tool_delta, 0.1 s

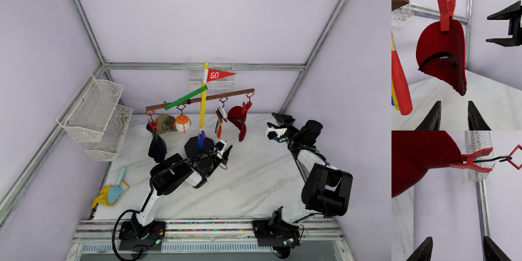R 394 610 578, -57 6 82, 6 -99 12, 61. L 175 720 492, 65 -14 75, 75 -1 -66, 34. Camera 885, 1 77 64, 100 -1 0

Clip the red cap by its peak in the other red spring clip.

R500500500500500500501 L511501501500502500501
